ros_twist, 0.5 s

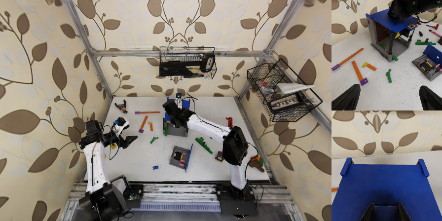R 447 2 214, 87 -12 -48, -14 -99 0, 26. L 247 266 244, 57 -70 -43, -77 -64 1, 85. Camera -127 70 889, 63 1 -78, 1 -100 -1

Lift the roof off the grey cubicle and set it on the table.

right_twist: {linear: {x: -0.024, y: 0.002, z: 0.000}, angular: {x: 0.00, y: 0.00, z: 0.00}}
right_gripper: {position: 0.000}
left_twist: {linear: {x: 0.000, y: 0.000, z: 0.000}, angular: {x: 0.00, y: 0.00, z: 0.00}}
left_gripper: {position: 0.085}
